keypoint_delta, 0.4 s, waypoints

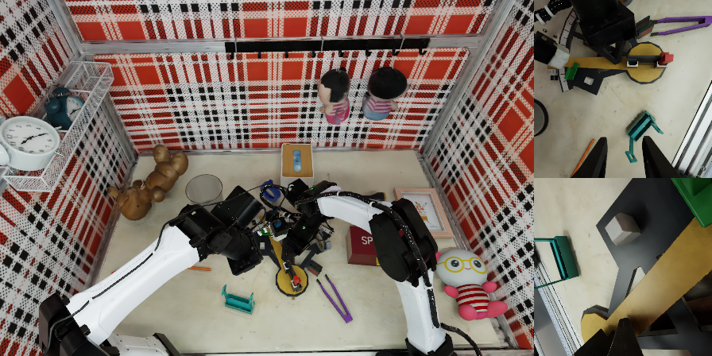R 43 839 403, -46 82 -34, 49 56 67, 0. L -42 690 335, 31 92 22, 38 9 -92, 30. Camera 898, -1 77 64, 100 1 0

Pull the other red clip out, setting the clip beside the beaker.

R502511500509506502510505503 L558563475545477488545486498
